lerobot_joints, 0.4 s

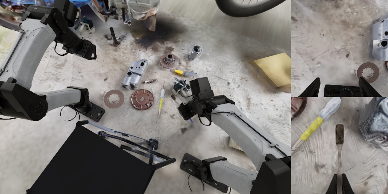R joints 39 77 41 -35 -6 -21, 203 -119 51, 19 30 -93, 87 -49 2, 10. L joints 18 56 61 -77 5 12, 181 355 183, 31 2 -95, 9 -100 1, 66. Camera -99 -76 700, 38 19 -91, 47 -88 1
{"right_j1.pos": 39.3, "right_j2.pos": 77.2, "right_j3.pos": 41.4, "right_j4.pos": -34.6, "right_j5.pos": -6.4, "right_j6.pos": -21.0, "right_grip.pos": 11, "left_j1.pos": 18.1, "left_j2.pos": 56.2, "left_j3.pos": 60.7, "left_j4.pos": -77.1, "left_j5.pos": 4.6, "left_j6.pos": 12.1, "left_grip.pos": 70}

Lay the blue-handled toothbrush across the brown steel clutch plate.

{"right_j1.pos": 57.4, "right_j2.pos": 83.2, "right_j3.pos": 50.8, "right_j4.pos": -38.1, "right_j5.pos": 0.1, "right_j6.pos": -2.7, "right_grip.pos": 0, "left_j1.pos": 18.1, "left_j2.pos": 56.2, "left_j3.pos": 60.7, "left_j4.pos": -77.0, "left_j5.pos": 4.6, "left_j6.pos": 12.1, "left_grip.pos": 70}
